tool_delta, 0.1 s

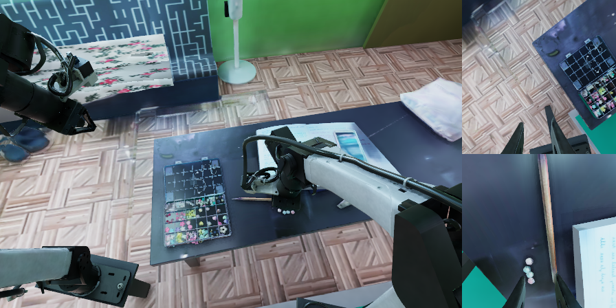R 135 625 258, -3 100 6, 17 -6 98, 28. L -320 410 345, 18 92 35, 90 -1 -44, 26. Camera 674, 0 84 55, 100 0 0

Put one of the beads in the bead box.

R500494515502497494499 L500500499500500500501
